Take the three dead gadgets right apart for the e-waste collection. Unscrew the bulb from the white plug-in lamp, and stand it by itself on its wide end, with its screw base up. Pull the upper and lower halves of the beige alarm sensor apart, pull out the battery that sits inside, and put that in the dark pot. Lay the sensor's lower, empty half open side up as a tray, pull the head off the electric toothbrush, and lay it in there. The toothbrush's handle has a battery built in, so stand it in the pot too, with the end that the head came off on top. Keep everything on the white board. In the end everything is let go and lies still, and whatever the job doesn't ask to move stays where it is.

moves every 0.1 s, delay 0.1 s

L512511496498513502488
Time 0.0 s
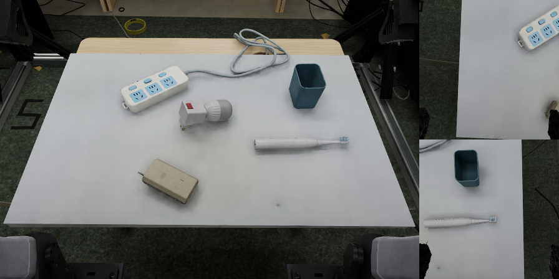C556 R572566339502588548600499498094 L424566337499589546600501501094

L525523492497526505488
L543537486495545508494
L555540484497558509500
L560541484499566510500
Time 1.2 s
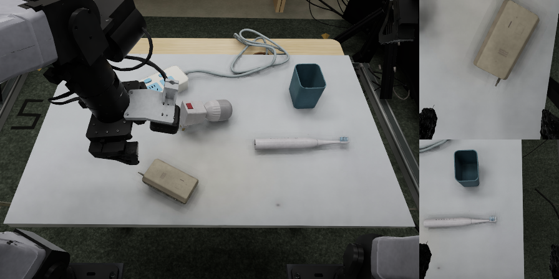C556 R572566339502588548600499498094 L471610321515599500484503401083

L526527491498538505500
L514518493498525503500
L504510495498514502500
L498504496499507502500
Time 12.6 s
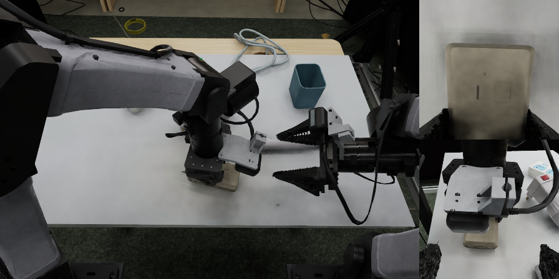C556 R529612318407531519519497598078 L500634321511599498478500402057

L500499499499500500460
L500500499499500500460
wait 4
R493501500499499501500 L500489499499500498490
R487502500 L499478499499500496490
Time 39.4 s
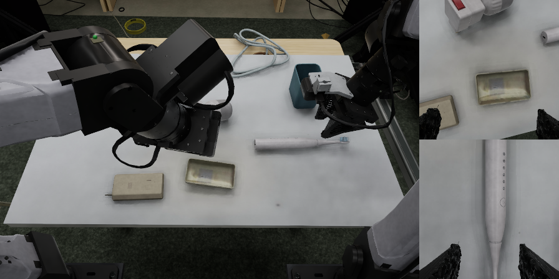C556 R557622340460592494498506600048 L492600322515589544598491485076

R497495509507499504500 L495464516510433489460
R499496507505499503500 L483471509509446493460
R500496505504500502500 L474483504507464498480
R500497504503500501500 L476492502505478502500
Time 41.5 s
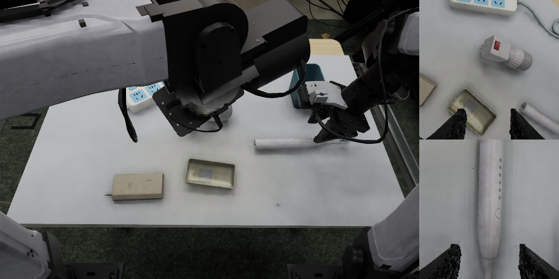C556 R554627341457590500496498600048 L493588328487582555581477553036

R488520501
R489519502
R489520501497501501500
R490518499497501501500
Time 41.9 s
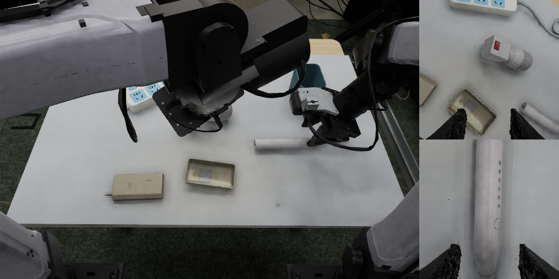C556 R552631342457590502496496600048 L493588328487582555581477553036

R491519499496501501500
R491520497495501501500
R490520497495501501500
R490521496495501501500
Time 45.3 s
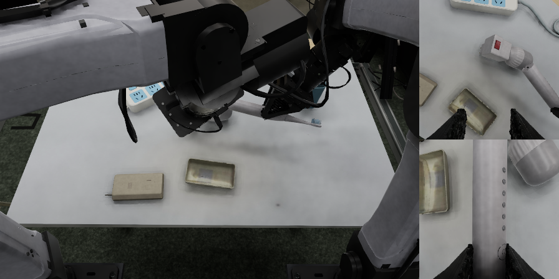C556 R524617346441579486524534591025 L493588328487583555581477553036

R425460502450541519490
R428467507454538518490 L500504504
R431472514460536518490 L499509507
R437479517465532517490 L499512510
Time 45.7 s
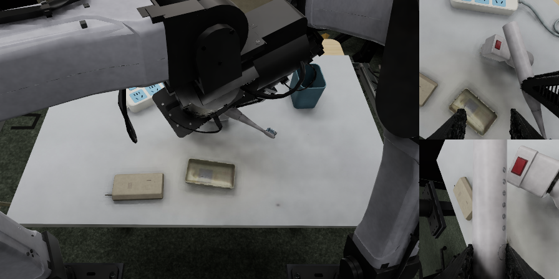C556 R502609345423560478543574552025 L493589327487583555582478553036

R443481518470529516490 L500512512
R451474521479524515490 L501506512501499497500
R459467523487520514490 L502502510501499497500
R472461523497514513490 L502498507502499497500
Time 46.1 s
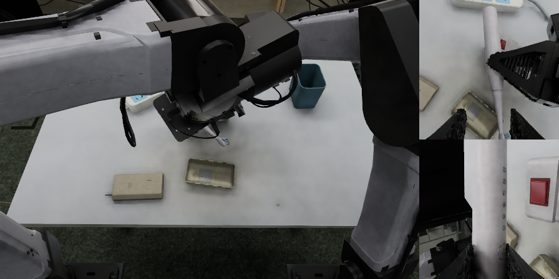C556 R486614344414548481547588506025 L492593329486583554583480553036

R483459521504508512490 L502498506501499497500
R490462517508504510490 L501498506
R493466513509501508490 L500498505
R495469509510500507490 L500498505
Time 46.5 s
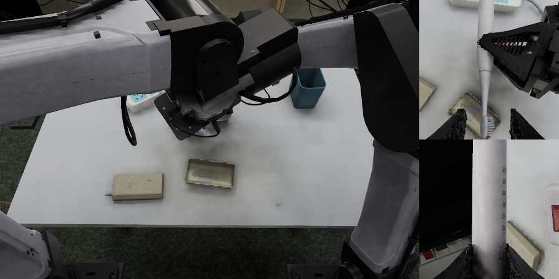C556 R482612348411543487544590494025 L492593329486583554582479553036

R496470508510500507490 L501498503
R496472508510499506490 L501498501
R497480506508499505490
R499491505504500502490
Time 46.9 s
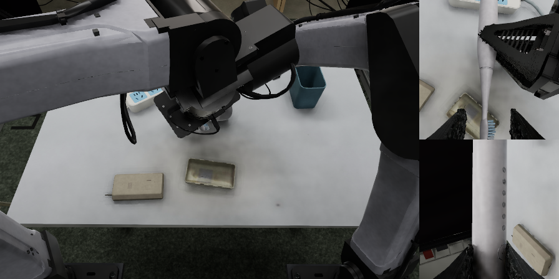C556 R481606349409539489539592500025 L492593330487583554582478553036

R499497505
R500498504
R500498503
R500499503
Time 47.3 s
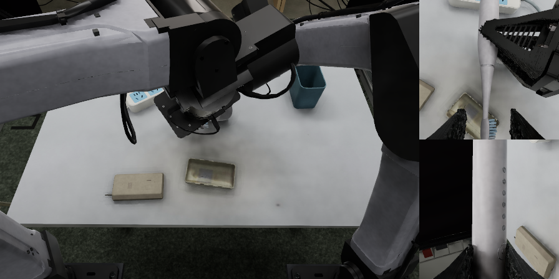C556 R481604349408538490538593502025 L492593330487583554582478553036

hold
hold
hold
R500502500
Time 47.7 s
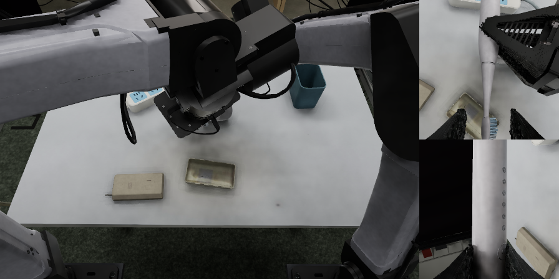C556 R481604350408538490538593502025 L492593330487583554582478553036

R500502500
R500502500
R501502501
R501502501
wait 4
L498507507
L495516513501500500500
L493522516
L491526515
L495523513
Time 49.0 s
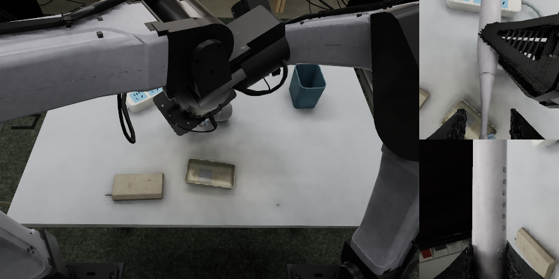C556 R481604350408538490538593502025 L491596334487583554581477555036

L497521512
L498516508
L498513504499503502500
L498510501499502502500
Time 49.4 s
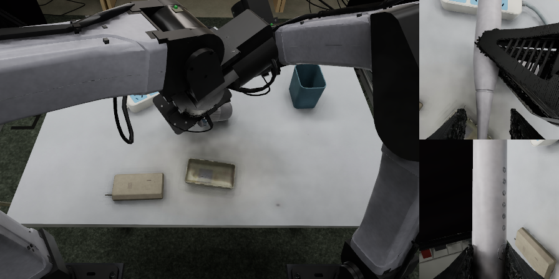C556 R481604350408538490538592502025 L490600337488582555581476554036

L497510499498502503500
L496510499498501503500
L496510498498501503500
L496509499498501503500
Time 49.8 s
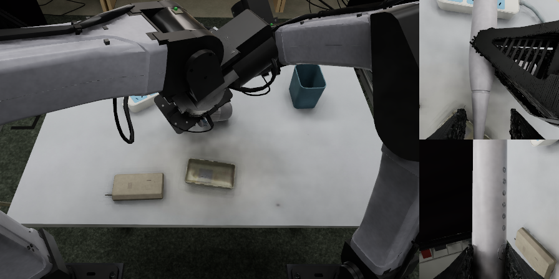C556 R481604350408538490538592502025 L491601338488582556581476553036

L497506499
L499503500
L500503500
L500502500500500500464
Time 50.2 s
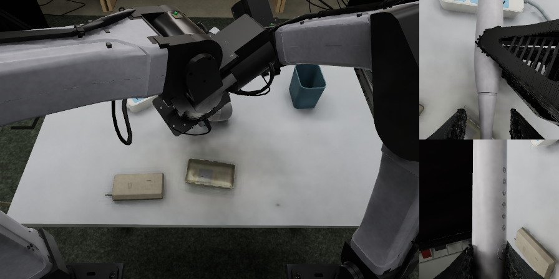C556 R481604350408538490538592502025 L490602337487583555582478553036

L500502500500500500464
L500501500500500500486
L500501500500500500488
L500501500500499500488
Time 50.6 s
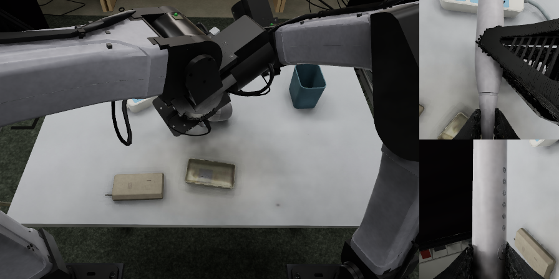C556 R481604350408538490538592503025 L490602337487583555582478552013

L500501500500500500488
R500501512505502499490 L510504491496502497490
R500501524510504498490 L519508482493505494490
R500502537515507497490 L528511473489507492490
R499503548519509496490 L536515465486510490490
R500502556523511496490 L543517458483512488490
R500502565527513496490 L550520451480514486490
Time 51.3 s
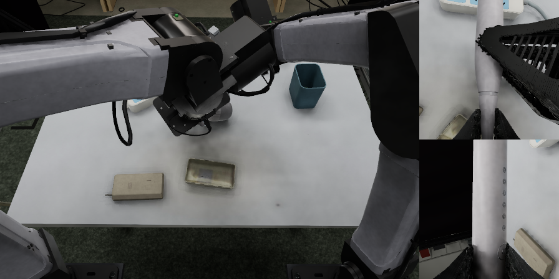C556 R480604351408539490539592504025 L490602338487582555582477553013

R501500561526513496490 L548518452480514486490
R502498537516508499490 L524510474488506492490
R516497521499510501490 L507509491498514496490
R530495517486514503490 L502511495504528498490
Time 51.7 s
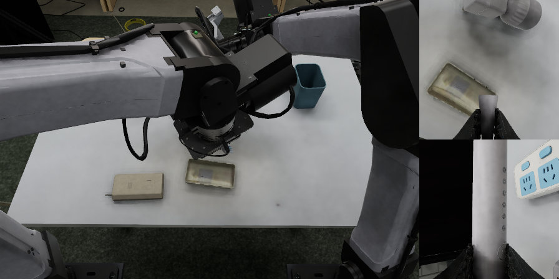C556 R481604364410542506543589517025 L502607325504591542587476544013

R552488518472522506490 L499511497511546498490
R566481515461526509490 L504500502517560494490
R573474507453528512490 L511495506521570492490
R572469500449528514490 L517495506523576491490
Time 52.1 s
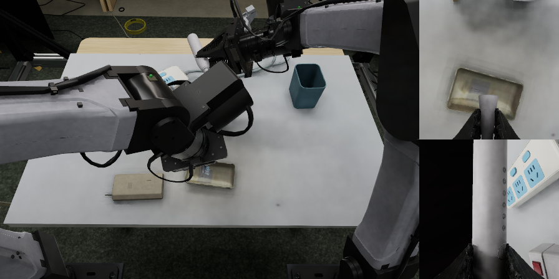C556 R497602373411542517539591485025 L495617322518590540597478506013

R569468497447528516490 L521495505524580492490
R567467497446528517490 L522495501525583491490
R567465498446528517490 L522493498526584490490
R567465497445529517490 L520494494526585489490
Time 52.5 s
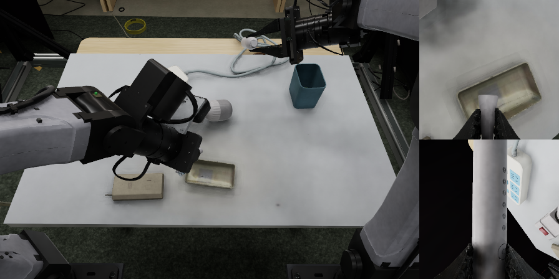C556 R522595378413541528515575435025 L492622324546584529578478441013

R566470496443528518490 L518498491523579490490
R564481495440528519490 L516498489521573490490
R555499493441525520490 L515491491519562489490
R546510490445523519490 L512489490515553490490
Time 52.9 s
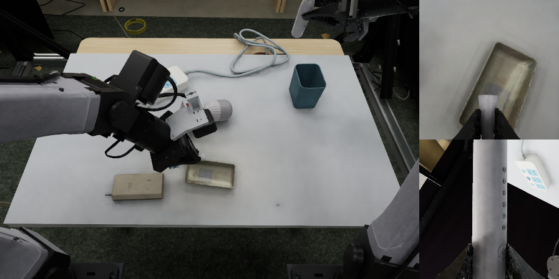C556 R547581383418543538482544412025 L493626324561579504521489403013

R524522486458515515490 L509489488509536492490
R507528486471508511490 L507490489504523493490
R498525488480504507490 L505490489500513494490
R496522490484502506490 L505490492498507495490
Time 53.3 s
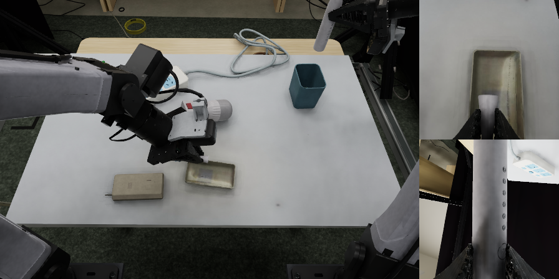C556 R557583382419545538465514407025 L494626323563577493487501401013

R497518492487502505490 L505490495497505495490
R497517492488501505490 L506490496497503495490
R497517492488501505490 L505491497497502496490
R497517492488501504490 L504495497497501498490
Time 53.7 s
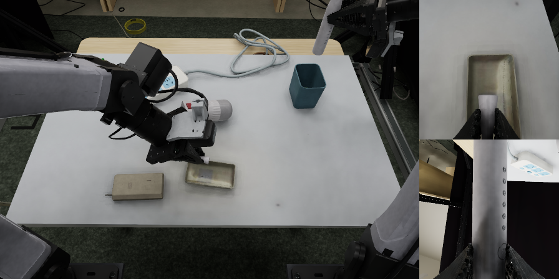C556 R557584382419545537464511407025 L495624323565575490482502402013

R497516493489501504490 L502497498
R498511495492501503490
R499505497496501502490
hold
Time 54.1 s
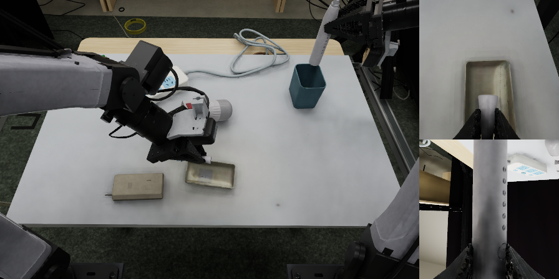C556 R557588380417545533463501407025 L495623322566574487482500402013

hold
R500497500
R500497500
R500497500
R500497500
R500497500
R500497500
R500497500
R500497500
R499497500
R499497500
R500497500
R500497501
R500497501
R500497501
R500506501 L508508499501498500490
R500515501 L517515497501497500490
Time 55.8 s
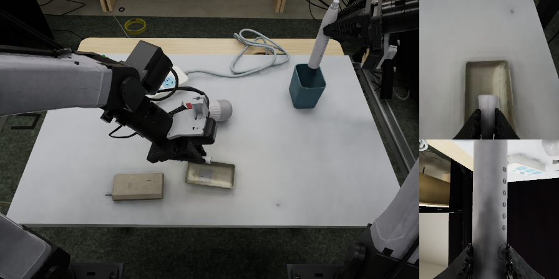C556 R557589380417545533463499407025 L495623322566574487482499402013

R500525501 L522521496500496500490
R501528502 L523526495500495500490
R501528504504500499490 L516523499501495500490
R501525505504499498490 L511518502502495499490
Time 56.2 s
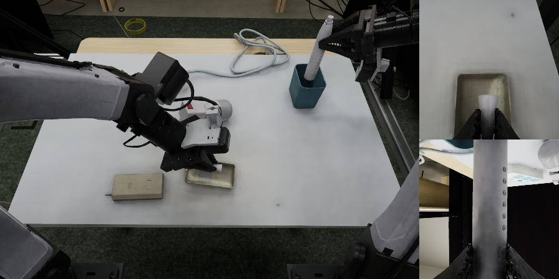C556 R556598378417545532463496407025 L501629319565575487484497401013

R502520506504499498490 L506512504503496499490
R502518506504499499490 L503511503503498499490
R501521504 L502512500
R500522503 L501512498
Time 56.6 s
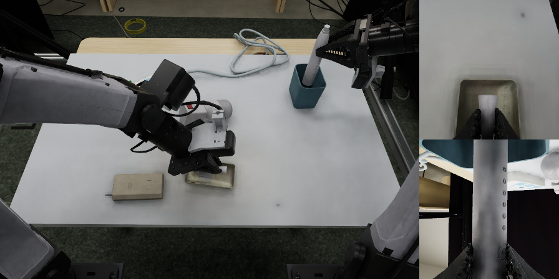C556 R556602379417545533463499407025 L503631321566575490487498401013

R501520504 L500512497
R501519504 L500511497
R501520504 L500512497
R500522503 L500513497
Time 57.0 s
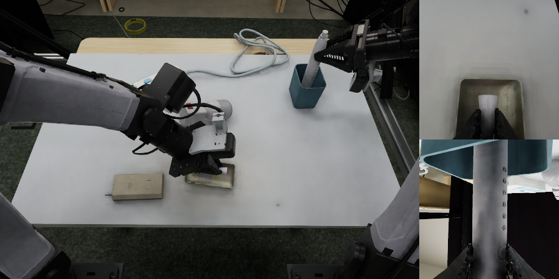C556 R557605379418545534463501407025 L504634321566574490487499401013

R500522503 L500513496
R500520503 L500510497
R500517503 L500507497
R500515502 L500505497
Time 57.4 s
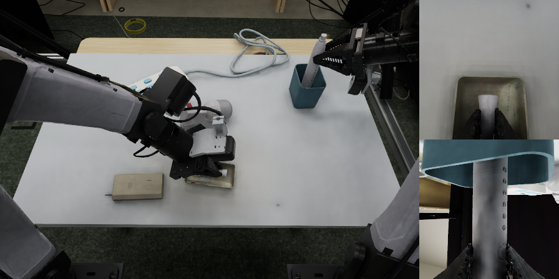C556 R557607379418546534463502407025 L504635321566575490487498401013

R500515502 L499505496
R500513501 L499506496
R499508501 L499505497
R499502500500500500528 L500502499501500500514
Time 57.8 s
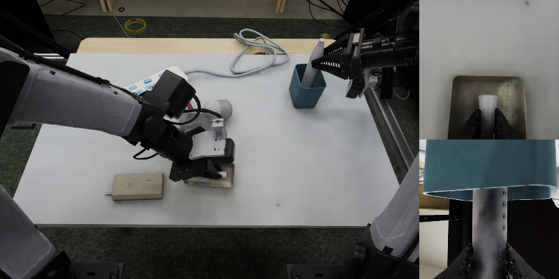C556 R557611379417545533463500407025 L504636320566574491487499401013

R499499500501500500528 L500501499500500500512
R499499500500500500523 L499501499500500500510
hold
hold
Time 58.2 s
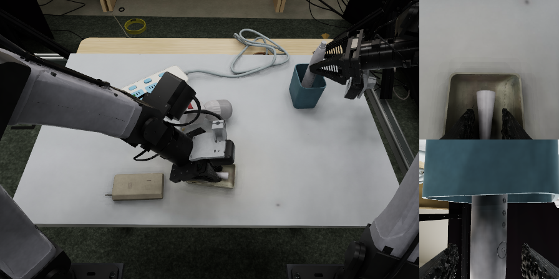C556 R557611380417545533463501407051 L504637320566575491487500401024

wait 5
R510488495 L500484500
R521478491 L500469500
R531466487 L495454504501500501500
R539460483 L491442509503501502500
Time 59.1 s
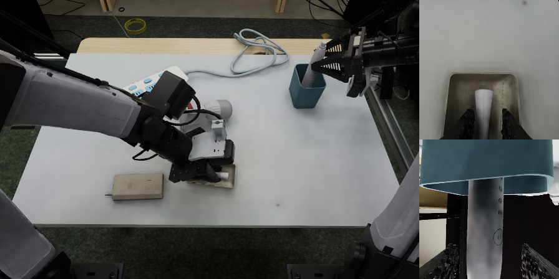C556 R558607379417544533464502407051 L503635320566575490487499401024

R527470466509492490500 L479447515506503506540
R509482451518483481500 L465460517507504511540
R490490437528470471500 L454471517507505514523
R481483430539462464500 L452474515507507516500
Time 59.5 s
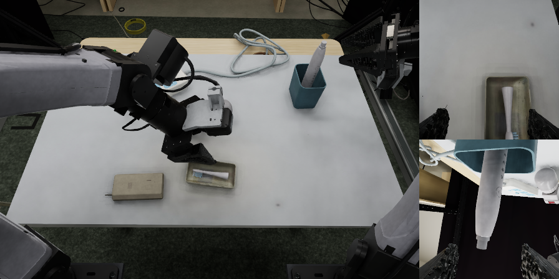C556 R567599372419548533471517406051 L500619327564577496486506401064

R477483438545454462500 L452472515509508515500
R474491446545448463500 L453471514509509515500
R470503462542443466500 L452472513509509515500
R469513472538439469500 L452472513509510516500
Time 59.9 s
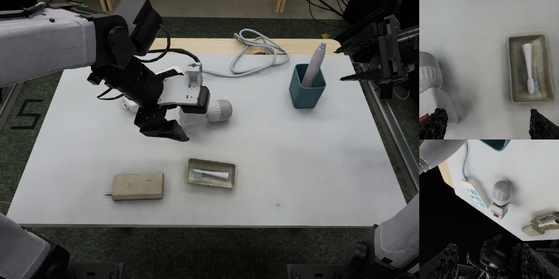C556 R558593355427563525523557421051 L487612336554584503482514403066

R468517484537437472527 L453472514508510516500
R468517491537435474527 L453474513507510516500
R468518500537434478513 L454477513506509516500
R469519510537433480500 L454481511505509516500
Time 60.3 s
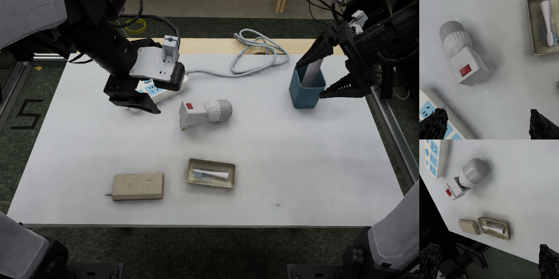C556 R543598350435575505573565477078 L475602345544589512474525407066

R469522517536432482500 L460484508503508515500
R469524519535432483500 L464486506502507513500
R468524521535430485500 L476492499500506510500
R468523523535430487500 L484496495498504507500
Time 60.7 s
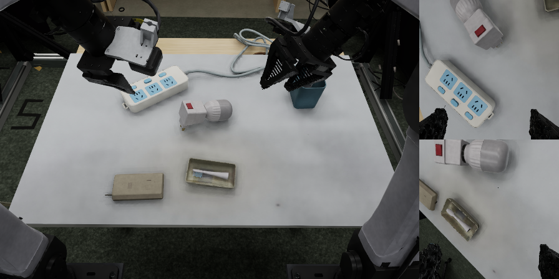C556 R529604352448585490572549549078 L464596351534592517467529410066

R468523525534429489500 L490499492497503505500
R468524525533428489500 L492498493497502504500
R471522525529433490500 L493498494497502503500
R474520524526439491500 L494498494497501503500
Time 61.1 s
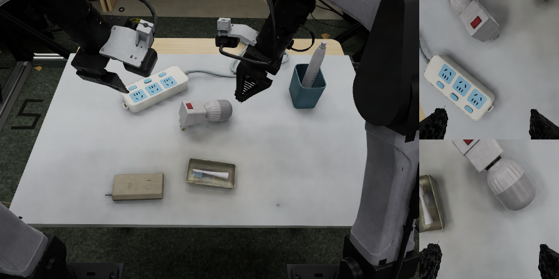C556 R514611357465592486521522595078 L463596351532593517464528411066

R481516522521450492500 L495498495497501502500
R487513520518458493500 L496499496
R495508517513473494500 L497500497
R501505514509484496500 L499501498
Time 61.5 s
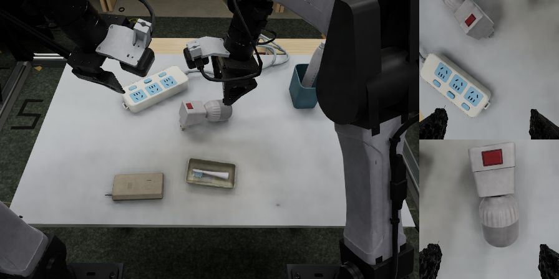C556 R506616360476596489473504596078 L461596350530594514462526411066

R505503512506492496500
R505503511504496497500
R505503511504498497500
R504503510503499497500
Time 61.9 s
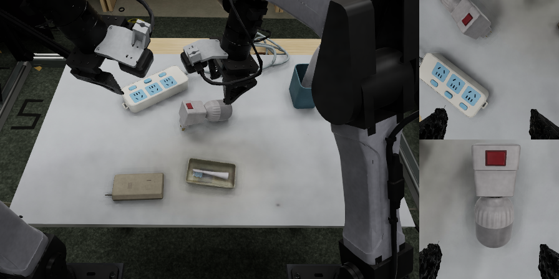C556 R505616361478597490464501593078 L461596349530595514462525411066

R504503508502499498500
R503502505
R503501503
R501500501
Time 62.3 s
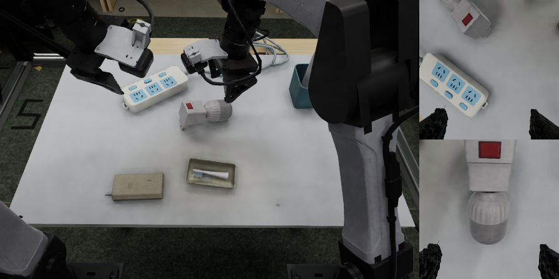C556 R506617363480598492462500593078 L461596349530595514462525411066

hold
hold
R497512499
R494524497
R495524495
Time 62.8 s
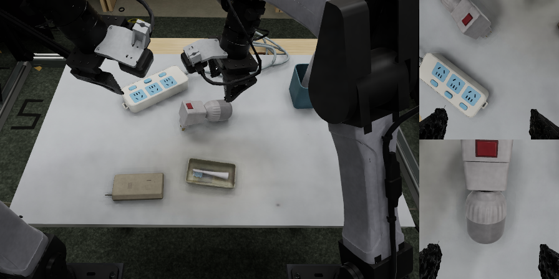C556 R506618364480598493462499593078 L461596349530595514462525411066

R496526494
R493523496
R493519495
R493519493
